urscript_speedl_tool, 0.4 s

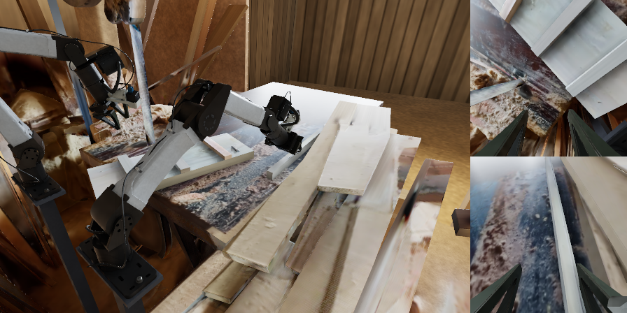R 198 448 891, 51 66 55, 74 -1 -68, 82. L -373 325 834, 30 93 19, -18 25 -95, 60. Camera 485, 0 48 88, 100 0 0

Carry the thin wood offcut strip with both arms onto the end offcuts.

speedl(in_tool([-0.003, 0.000, 0.002, 0.00, 0.00, 0.00]), a=5) # right
rq_move(25) # right
speedl(in_tool([0.000, 0.000, 0.000, 0.00, 0.00, 0.00]), a=5) # left
rq_move(88) # left
